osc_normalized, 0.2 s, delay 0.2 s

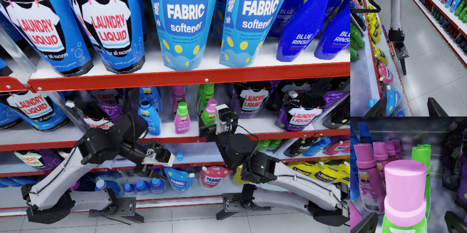R 231 -127 415, 97 24 -2, 24 -97 3, 88. L 54 38 364, -27 -73 -62, -94 34 0, 54. Camera -136 -3 969, 54 1 -84, -3 -100 -3

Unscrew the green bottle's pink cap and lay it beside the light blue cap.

[0.001, 0.002, 0.003, 0.000, 0.000, 0.000, -0.88, 0.000, 0.000, 0.000, 0.000, 0.000, 0.000, -0.15]
